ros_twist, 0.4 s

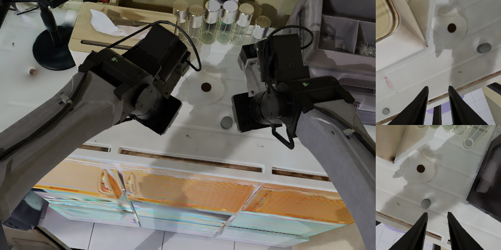R 329 -103 69, 36 15 -92, 37 -93 -1, 39. L 298 72 72, 29 -14 -95, -43 -90 0, 40. Camera 2 12 706, 40 0 -92, 12 -99 6

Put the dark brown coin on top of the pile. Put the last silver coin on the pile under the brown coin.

right_twist: {linear: {x: 0.066, y: 0.082, z: 0.003}, angular: {x: 0.01, y: -0.02, z: 0.26}}
right_gripper: {position: 0.040}
left_twist: {linear: {x: -0.024, y: 0.110, z: -0.004}, angular: {x: 0.01, y: 0.00, z: 0.18}}
left_gripper: {position: 0.040}
